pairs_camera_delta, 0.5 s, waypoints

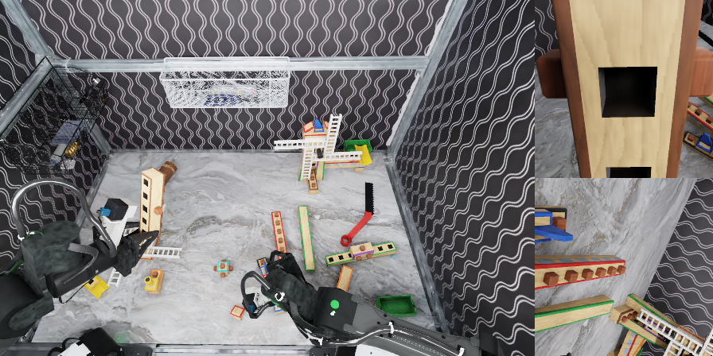R 32 217 755, -25 -25 94, -38 -86 -33, 62. L -256 114 645, 54 -31 78, 81 45 -38, 32. Camera 914, -1 -62 -79

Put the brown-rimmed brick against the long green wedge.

R: position x=-2 y=-6 z=+8 rotation rx=+7.0 ry=+1.3 rz=-7.1 grip=+1 | L: position x=+13 y=-5 z=+9 rotation rx=-1.7 ry=+0.0 rz=+3.8 grip=-32
